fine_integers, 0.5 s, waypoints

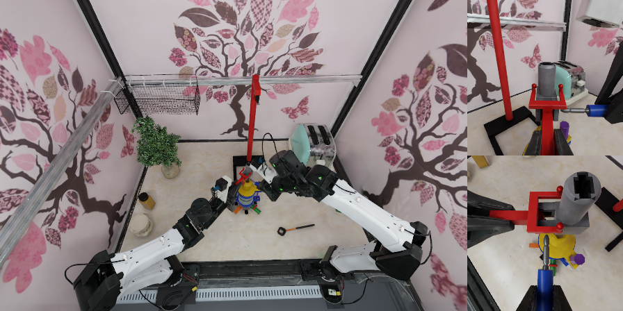R 235 -45 286, 41 47 -78, 75 -66 0, 13. L 249 45 280, 75 -66 4, -66 -75 1, 10. Camera -127 63 894, 65 -1 -76, -3 -100 -1
23497,-4498,28612,-24864,-11268,-8728,1313,24880,4469,28045,17566,-6590,18291,987

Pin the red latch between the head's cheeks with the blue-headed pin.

23869,-4591,28666,-24359,-11417,-8425,0,25694,3905,28013,18089,-6470,18368,0
